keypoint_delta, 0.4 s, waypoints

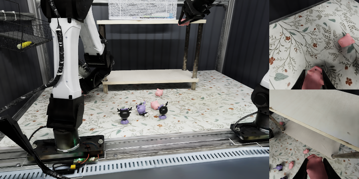R 204 21 820, -41 63 66, 84 -2 55, 30. L -243 321 782, -65 66 39, 49 -4 87, 31. Camera 364, 0 37 93, 100 0 0

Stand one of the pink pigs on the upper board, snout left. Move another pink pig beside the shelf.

R501455548458485455429487472 L544497486479501475493496479
